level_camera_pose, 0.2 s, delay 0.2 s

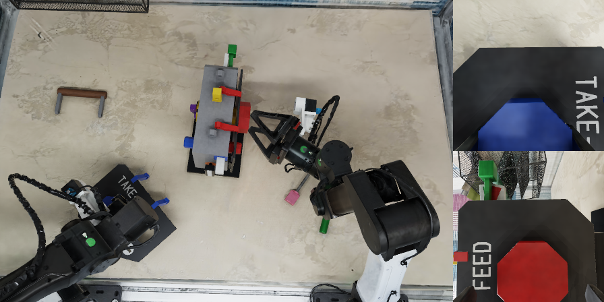R 72 872 335, -83 0 56, 0 100 0, 93. L -235 926 156, -18 85 49, 75 -20 63, 62. Camera 1002, 1 95 30, 100 -1 0
R518718334417500556500600500093 L441731289482585549575480563062

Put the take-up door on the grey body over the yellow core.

R518718334417499556500600501094 L443730290484584551574476563021
